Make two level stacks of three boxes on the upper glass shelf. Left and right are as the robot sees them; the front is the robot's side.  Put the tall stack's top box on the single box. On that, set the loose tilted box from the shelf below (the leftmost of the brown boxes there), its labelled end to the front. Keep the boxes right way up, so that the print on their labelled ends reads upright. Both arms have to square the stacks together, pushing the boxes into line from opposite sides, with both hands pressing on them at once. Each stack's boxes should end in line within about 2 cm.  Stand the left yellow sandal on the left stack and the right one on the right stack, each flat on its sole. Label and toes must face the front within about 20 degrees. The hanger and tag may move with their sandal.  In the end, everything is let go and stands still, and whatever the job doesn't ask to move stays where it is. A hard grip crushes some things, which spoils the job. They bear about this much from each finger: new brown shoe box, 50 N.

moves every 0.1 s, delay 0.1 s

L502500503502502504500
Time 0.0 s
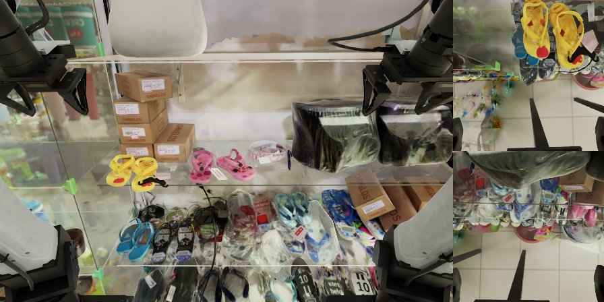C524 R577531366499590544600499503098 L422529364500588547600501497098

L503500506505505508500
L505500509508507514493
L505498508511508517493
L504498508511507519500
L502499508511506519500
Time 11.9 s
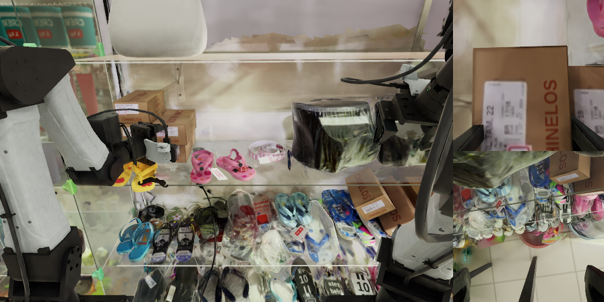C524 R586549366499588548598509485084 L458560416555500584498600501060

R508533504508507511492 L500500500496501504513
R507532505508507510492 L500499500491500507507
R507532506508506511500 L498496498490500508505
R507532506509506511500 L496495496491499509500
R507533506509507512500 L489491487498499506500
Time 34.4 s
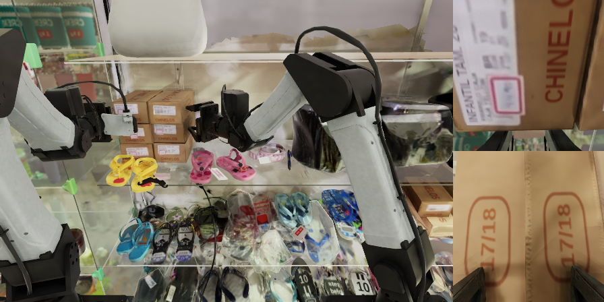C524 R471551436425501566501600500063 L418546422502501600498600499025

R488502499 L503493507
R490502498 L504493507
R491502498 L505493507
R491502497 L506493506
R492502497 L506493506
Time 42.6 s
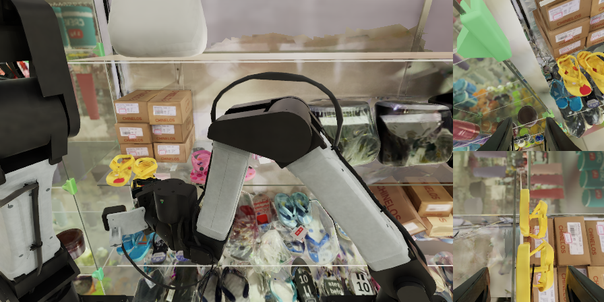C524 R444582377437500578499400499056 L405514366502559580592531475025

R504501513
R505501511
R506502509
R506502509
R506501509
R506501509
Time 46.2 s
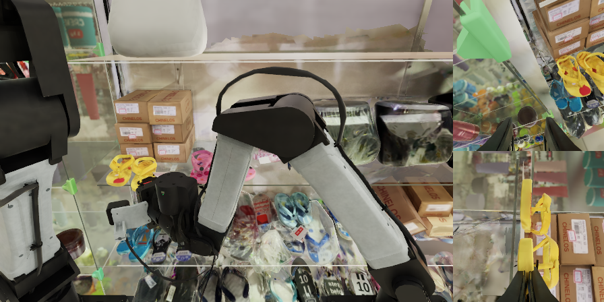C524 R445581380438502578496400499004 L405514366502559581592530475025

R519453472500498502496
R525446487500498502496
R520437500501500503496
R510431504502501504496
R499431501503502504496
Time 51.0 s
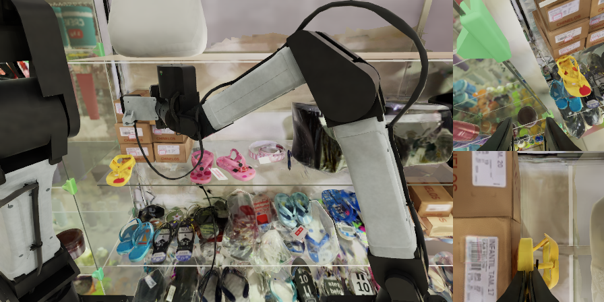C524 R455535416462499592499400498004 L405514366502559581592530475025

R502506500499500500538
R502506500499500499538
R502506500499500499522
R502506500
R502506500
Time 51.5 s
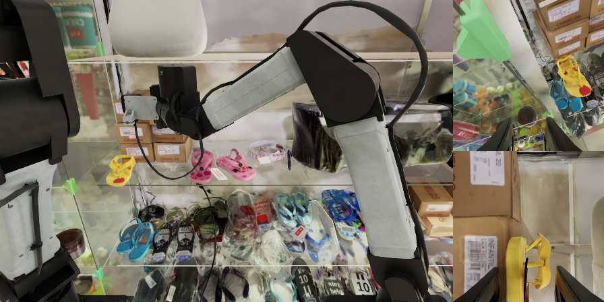C524 R455535416462499592501400499041 L405514366502559581592530475025

R502506500
R502504496499500499515
R503502492499500499515
R508498479499500499507
R514492467
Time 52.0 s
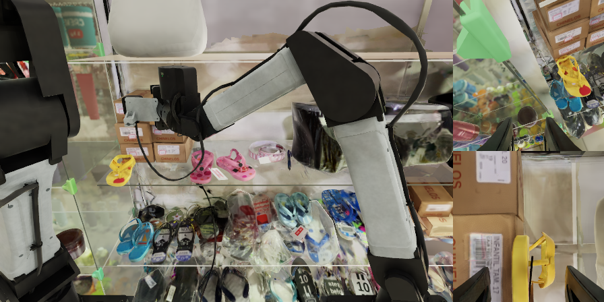C524 R455537416462500592499400500055 L405514366502559581592530475025

R508493460
R497496458502499503500
R489510464
R486523469500500500500
R486526473500500499500
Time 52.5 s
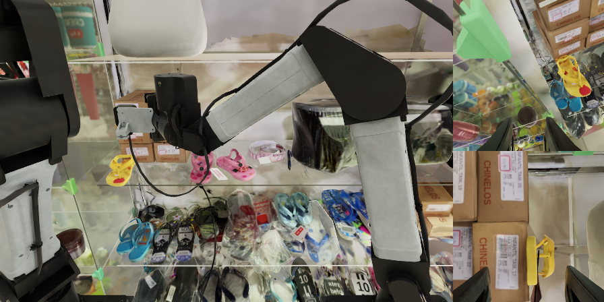C524 R454538402458499591501400499055 L405514366502559581592530475025

R485536474499499497500
R485539475498499496500
R485537475499499497500
R485535475499499498500
R485537476499498497500
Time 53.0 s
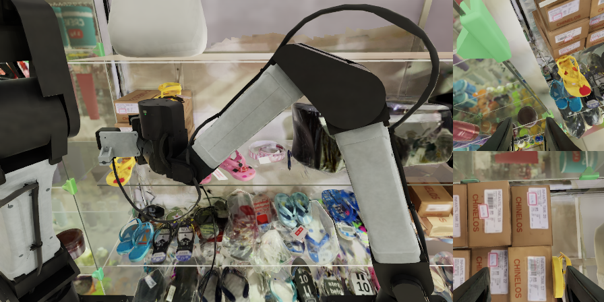C524 R446548392454498589502400499055 L405514366502559581592530475025

R485539478499498497500
R485539479499498497500
R485540480499498497500
R485540481499498497500
R485539483499498498500
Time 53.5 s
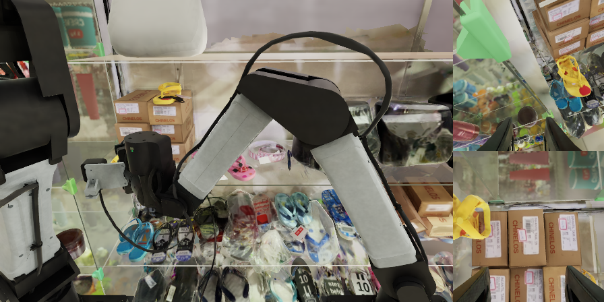C524 R439562384449499586501400500055 L405514366502559581592530475025

R485537485
R485534484500499500500
R484531482501499501500
R482528488501499502500
R482526495
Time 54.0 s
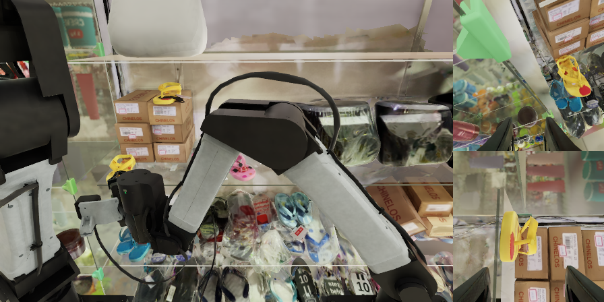C524 R434579379445501584498400501055 L405514366502559581592530475025

R486517500501500501500
R490502507
R492490512
R492485514
R494489515
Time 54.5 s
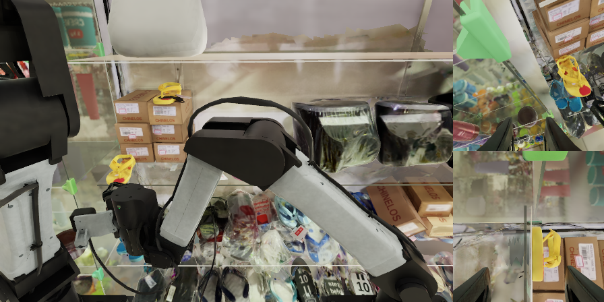C524 R430585379445501583499400500055 L405514366502559581592530475025

R495491510
R494492507
R493493506
R492493508
R493494509
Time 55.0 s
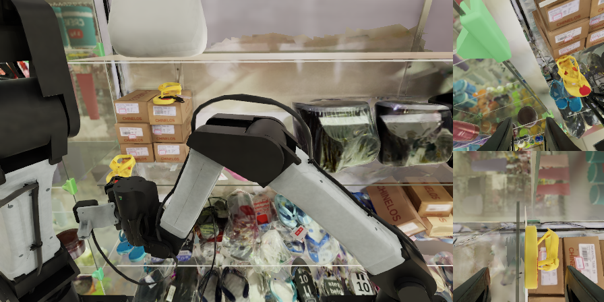C524 R429584384445501583499400500055 L405514366502559581592530475025

R493496509
R494498506
R495500503
R495500501
R495500500
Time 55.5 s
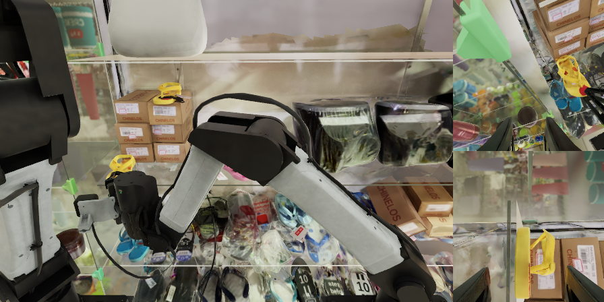C524 R428582386445500583500400500055 L405514366502559581592530475025

R496500501
R496500500
R497500500
hold
hold
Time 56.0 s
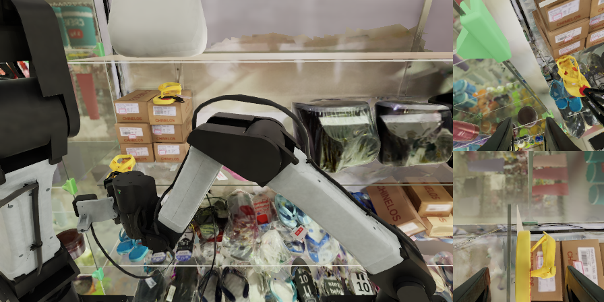C524 R427582387445500583500400500055 L405514366502559581592530475025

hold
hold
R500500500500500500460
R500500500500500500460
R500500500500500500465
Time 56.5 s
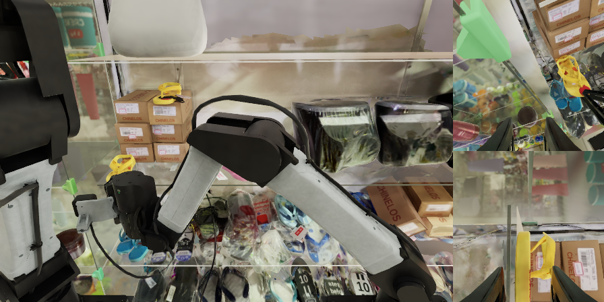C524 R427582387445500583500400500026 L405514366502559581592530475025

R500500500500500500483
R500499499500500500495
R500498500
R500498500
R500498500
R500498499
R500498500
R500498500
R500498500
R500498500
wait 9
R500487498
R501476496
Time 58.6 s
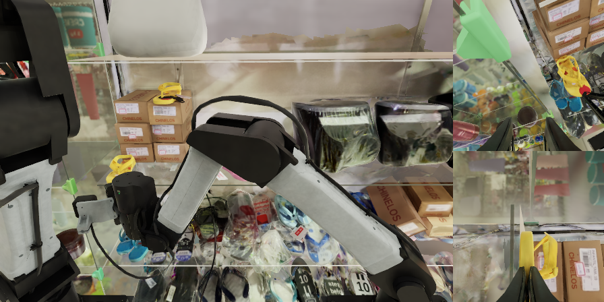C524 R427583387445501583499400500004 L405514366502559581592530475025

R502478482
R504482469
R510474458
R516464454500500500496
R521443477
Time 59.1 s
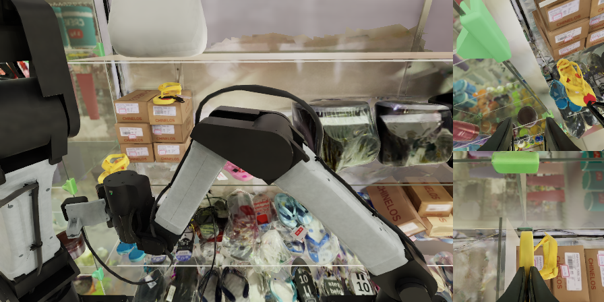C524 R427578377442501582498400500004 L405514366502559581592530475025

R522429500502502503496
R517427508503503503496
R513434510503503501496
R506438499502503500496
R500430488502504502496
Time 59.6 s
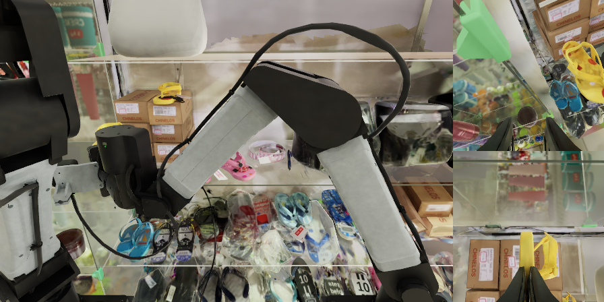C524 R430554374442501581497400498004 L405514366502559581592530475025

R503429499503505504496
R506434509504506504496
R510455527503506503496
R510471537502506501496
R511483547501507502496
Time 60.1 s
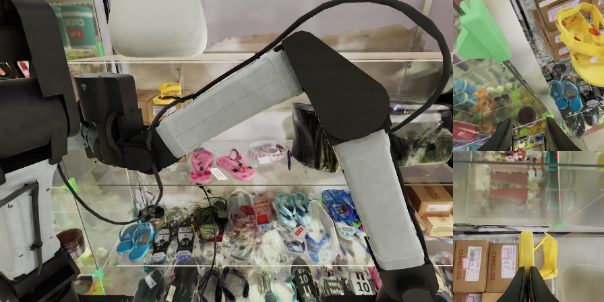C524 R429534376445498584497400496004 L405514366502559581592530475025

R507487547500505503496
R501497544499503502496
R496508543
R495514541497500500496
R495514536
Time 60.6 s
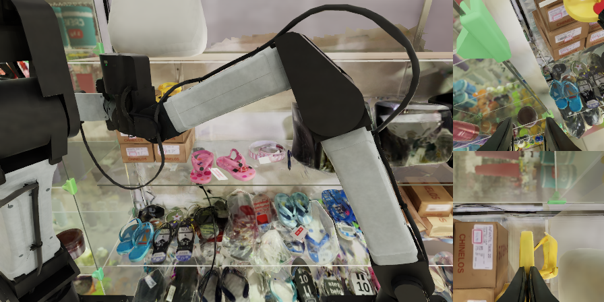C524 R433528396453496588499400495004 L405514366502559581592530475025

R495511528497499502496
R495510522
R495510518
R496510516
R497511515
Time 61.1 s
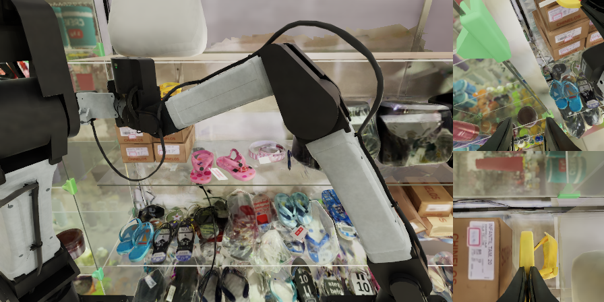C524 R433530407453497588499400496004 L405514366502559581592530475025

R497510513
R497510512
R497510511
R497510509
R497510509
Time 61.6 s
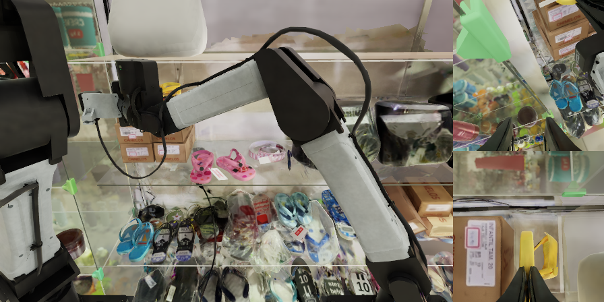C524 R433531411453497588499400497004 L405514366502559581592530475025

R497509509
R498508507
R498508506
R498508504
R498508504
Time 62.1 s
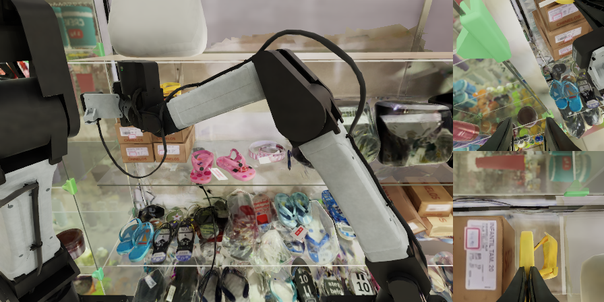C524 R433532412453497588500400497004 L405514366502559581592530475025

R498508504
R498508504
R499507503
R500504502
hold
hold
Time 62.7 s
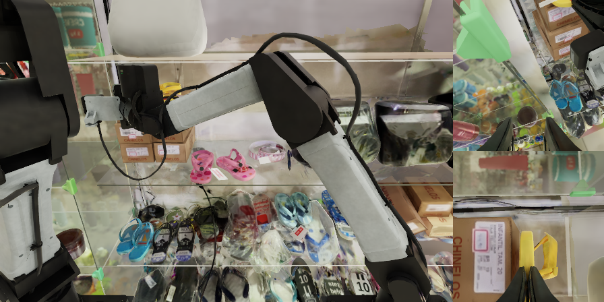C524 R432534413452498588500400498004 L405514366502559581592530475025

hold
R501504503499501500496
R502508507498502501496
R502507506
R501505504
R501501501500501500538
